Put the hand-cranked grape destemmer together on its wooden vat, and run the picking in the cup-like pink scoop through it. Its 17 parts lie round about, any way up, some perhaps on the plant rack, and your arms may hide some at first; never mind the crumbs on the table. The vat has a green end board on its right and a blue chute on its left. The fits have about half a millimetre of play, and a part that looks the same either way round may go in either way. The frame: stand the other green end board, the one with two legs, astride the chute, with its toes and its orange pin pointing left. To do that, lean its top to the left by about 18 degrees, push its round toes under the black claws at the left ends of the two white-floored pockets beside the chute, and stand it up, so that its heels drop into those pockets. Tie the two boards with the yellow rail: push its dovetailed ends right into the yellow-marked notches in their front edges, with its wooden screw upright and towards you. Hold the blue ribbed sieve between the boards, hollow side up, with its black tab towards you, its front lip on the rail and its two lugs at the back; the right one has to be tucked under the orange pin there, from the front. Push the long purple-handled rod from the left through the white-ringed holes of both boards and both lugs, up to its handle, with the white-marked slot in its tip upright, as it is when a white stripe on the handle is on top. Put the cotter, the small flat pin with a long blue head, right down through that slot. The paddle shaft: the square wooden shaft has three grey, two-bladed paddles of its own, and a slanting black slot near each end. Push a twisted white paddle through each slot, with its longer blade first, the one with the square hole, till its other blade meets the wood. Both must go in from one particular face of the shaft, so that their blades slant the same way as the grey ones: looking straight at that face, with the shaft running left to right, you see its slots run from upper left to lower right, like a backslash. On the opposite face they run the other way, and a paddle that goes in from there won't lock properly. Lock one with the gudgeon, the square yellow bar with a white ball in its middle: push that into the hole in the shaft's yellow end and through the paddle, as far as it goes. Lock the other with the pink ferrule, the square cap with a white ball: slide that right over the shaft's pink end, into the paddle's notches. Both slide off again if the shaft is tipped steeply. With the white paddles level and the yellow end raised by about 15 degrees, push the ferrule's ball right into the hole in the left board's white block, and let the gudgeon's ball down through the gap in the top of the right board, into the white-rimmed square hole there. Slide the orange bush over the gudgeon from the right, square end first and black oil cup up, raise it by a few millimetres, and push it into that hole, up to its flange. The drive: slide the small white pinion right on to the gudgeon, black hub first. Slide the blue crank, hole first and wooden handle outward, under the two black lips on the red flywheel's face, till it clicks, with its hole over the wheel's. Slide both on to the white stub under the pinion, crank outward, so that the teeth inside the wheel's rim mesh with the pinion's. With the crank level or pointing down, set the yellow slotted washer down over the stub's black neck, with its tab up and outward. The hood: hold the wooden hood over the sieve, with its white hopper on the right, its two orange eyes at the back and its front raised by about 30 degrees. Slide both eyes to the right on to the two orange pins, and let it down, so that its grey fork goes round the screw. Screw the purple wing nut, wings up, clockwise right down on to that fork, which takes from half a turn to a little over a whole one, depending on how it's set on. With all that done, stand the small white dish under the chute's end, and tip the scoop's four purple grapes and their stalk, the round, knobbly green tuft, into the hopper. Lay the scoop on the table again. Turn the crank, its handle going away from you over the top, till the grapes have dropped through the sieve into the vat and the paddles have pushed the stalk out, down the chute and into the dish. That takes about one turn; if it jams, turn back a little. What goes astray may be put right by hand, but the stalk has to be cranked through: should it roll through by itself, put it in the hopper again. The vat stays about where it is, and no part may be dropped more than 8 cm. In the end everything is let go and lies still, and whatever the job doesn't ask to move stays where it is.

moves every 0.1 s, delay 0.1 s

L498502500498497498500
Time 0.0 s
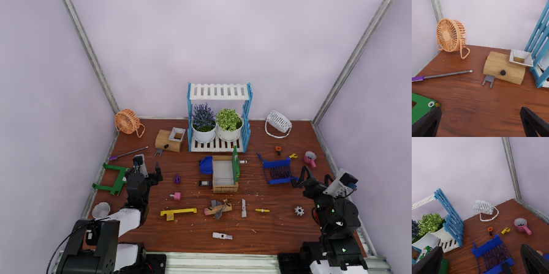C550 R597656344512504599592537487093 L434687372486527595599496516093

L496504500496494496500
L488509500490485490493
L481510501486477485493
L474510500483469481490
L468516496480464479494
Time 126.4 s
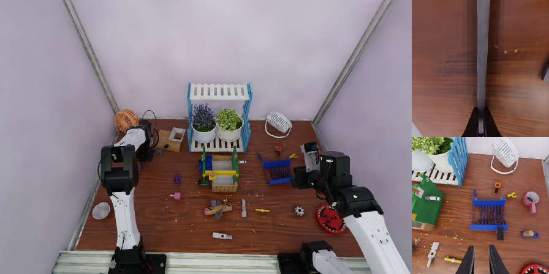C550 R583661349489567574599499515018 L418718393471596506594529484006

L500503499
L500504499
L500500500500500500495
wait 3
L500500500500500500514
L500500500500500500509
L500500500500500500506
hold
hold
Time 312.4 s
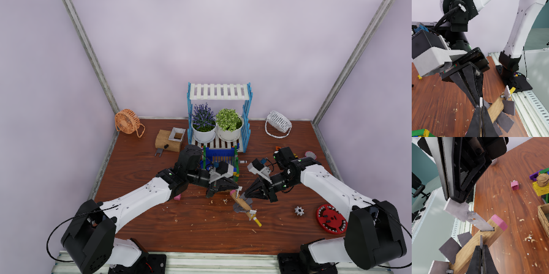C550 R533674330409536478498548588003 L527657330597522486486500401002

R498498500 L499505500501500496499
R497496500501499503498 L500506497
R497496501501499503498 L500507496
R497496501501499503498 L500510496
R497496501501499503498 L500511496
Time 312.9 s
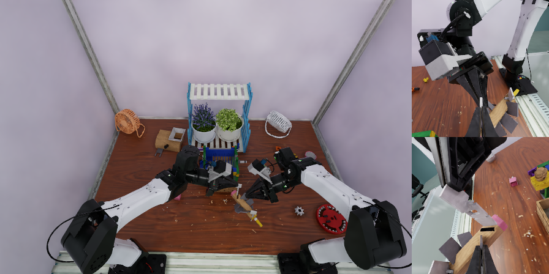C550 R534675330410538478499549587003 L527656331598519488488503401002

R497496501501499503498 L500509496
R498496501501499503498 L500508495
R498496501 L499507495
R499497501 L499508495
R499498501 L499508495
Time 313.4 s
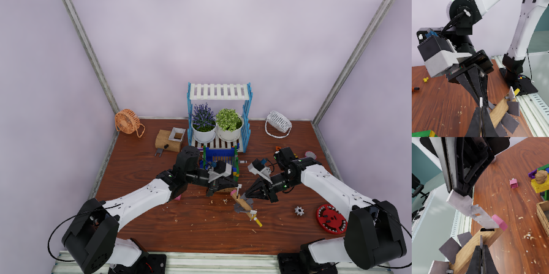C550 R533674330409536478498548588003 L527657331598518488488503401002

R499498501 L500507496
R499497501 L500506496
R499496501 L500505497
R499496501 L500505497
R499496501 L500505498
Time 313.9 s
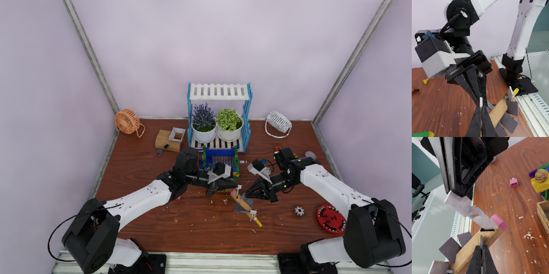C550 R533675330410536478498548587003 L527657331598517488487504401002

R499496501 L500505498
R499497501 L500505499
R499497501 L500505499
R499497501 L499505500
R499497501 L499505500
R499497501 L499505500
R499497500 L500505499
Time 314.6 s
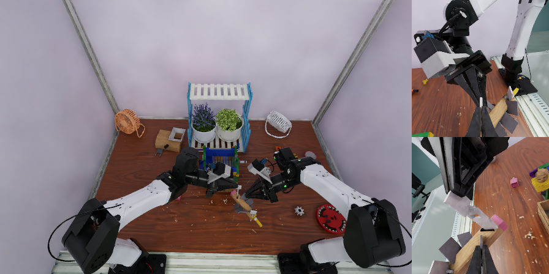C550 R533674330410536477498549587003 L527657330598517487486504401002

R499497501 L500500500500500500499
R499497500
R499498501
R500498501
R499498500
L500500500
L500498500
L500497500
L501495498
L501494497
L501495496
L501495495
L501495495
L501495495
L501495495
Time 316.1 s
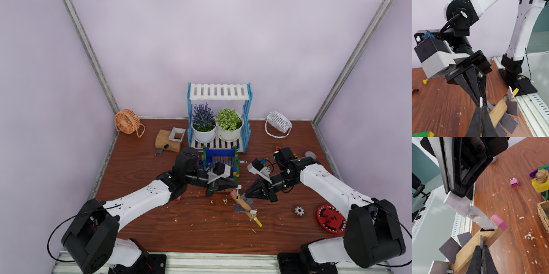C550 R533674330410536477498549587003 L527657331598517488487504401002

L501495495
L501495495
L501496496
L501496498
L501497498
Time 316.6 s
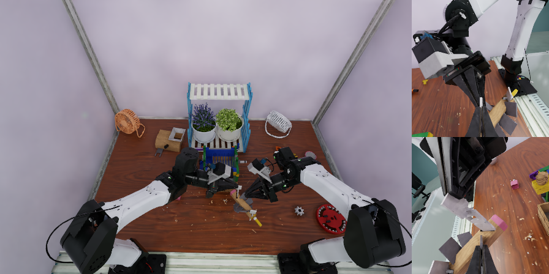C550 R533674330409535478497548587003 L527656330598517488487504401002

L501497498
L500498499
L500498499
L500498499
L500498499
L500498499
L500498499
L500498499
L500498499
L500498499
L500498499
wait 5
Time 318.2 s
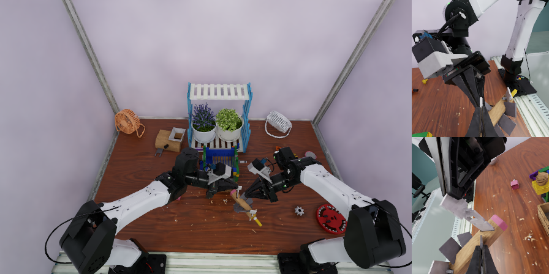C550 R533674330409535478497548588003 L527656329598517488487503401002

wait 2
L501498501
L501498501501501500499
L501497501
L501495502
R501502500 L501494502
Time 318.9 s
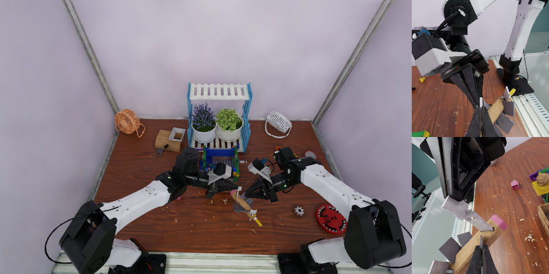C550 R533673330409535478497548588003 L527657329597518487487501401002

R501503500 L501494502502501499499
R501503500 L501494502
R501503500 L502493502503501500499
R501504501 L502493502503501499499
R501504501 L501493502503501499499
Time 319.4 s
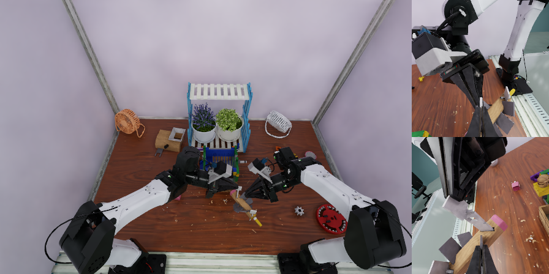C550 R533673329409534477496548587003 L527656329597520487486499401002

R501505501 L501494502503501499499
R501505501 L502494502503501499499
R501505501 L501494502503501498499
R501505501 L501494502503501498499
R501505501 L501495502503501498499
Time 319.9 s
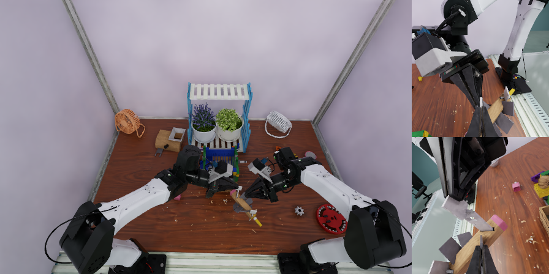C550 R533672329409533477496548588003 L527656329597521486486499401002

R501505501 L501495502503501498499
R501504501 L501495502503500498499
R501503501 L501495502503500498499
R501502500 L501495503503499498499
L500496504503498499499
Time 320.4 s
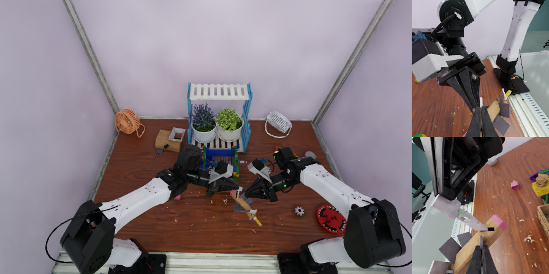C550 R533673330409535478497547588003 L527655328597520484483499401002

L500498504502498499499
L500499504
L500500504
L500501503
L500501503
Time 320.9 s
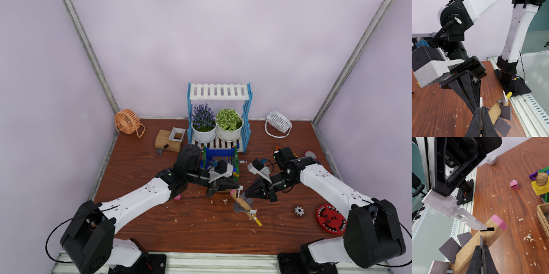C550 R533674330409536478497547588003 L528654328597519484483502401002

L500502502
L500502502
hold
hold
hold
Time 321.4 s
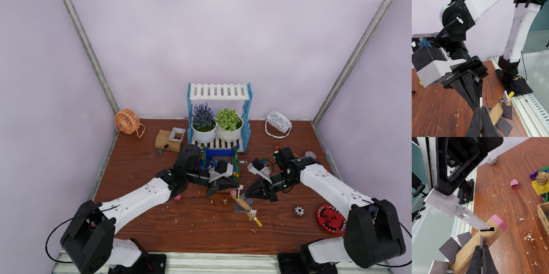C550 R533674330409536477497548588003 L528654329597519485484502401002

hold
L499502500
L499503500499500501499
L499504499499500502499
L499506499499500503499
L499507499499500503499
L499506499499500503499
L499504499
L499503499
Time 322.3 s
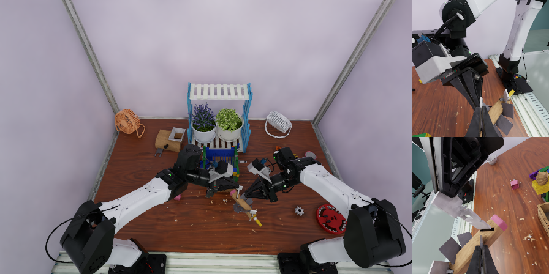C550 R533674330409536477497548588003 L528655329597520486485501401002

L500502500
hold
hold
hold
hold
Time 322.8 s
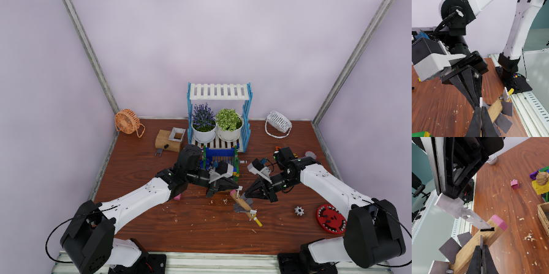C550 R533674330409536477497548588003 L527656329597522485485501401002

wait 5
L500500500
L500501500
L500502500
L500503500
L500505500
L500506500
L500506500
L499507499
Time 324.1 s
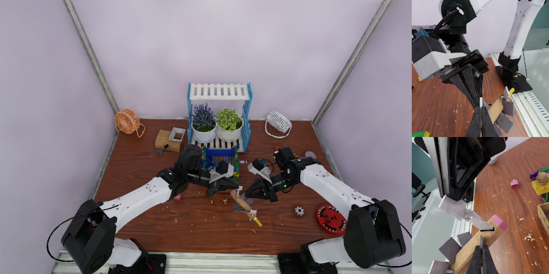C550 R533674330409536477497548588003 L528656329596522485485500401002

L499507499
L499508498
L499509498
L499509498
L498508498
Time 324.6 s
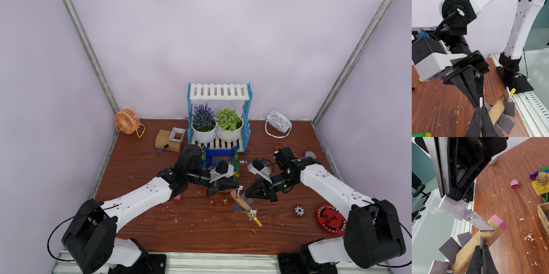C550 R533674330409536477497548588003 L528656330597521486485502401002

L498508498
L498508498
L498507498
L498507498
L498506498
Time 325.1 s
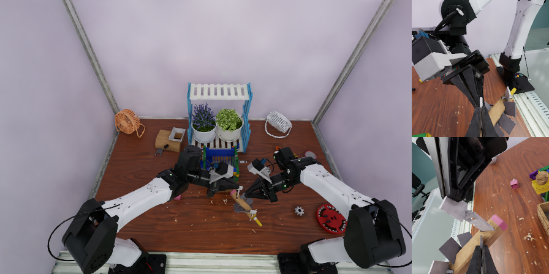C550 R533674330409536478497548588003 L528657329597521486485503401002

L500500500500500500499
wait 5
L499500499
hold
L499500498
L498500498
L498501497
L497501497
L497502498
L496502500
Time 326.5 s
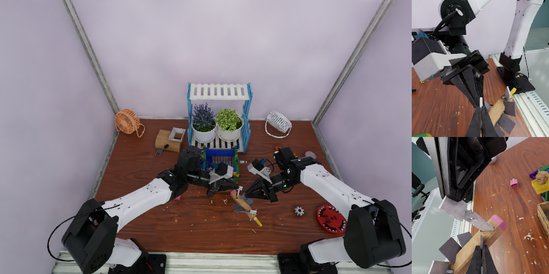C550 R533674330410536478497548588003 L528657329597520486485504401002

L497503500
L497503499
L497503499
L497503499
L497503499
L497503499
L497503499
L498503500
L498503500
L499504500
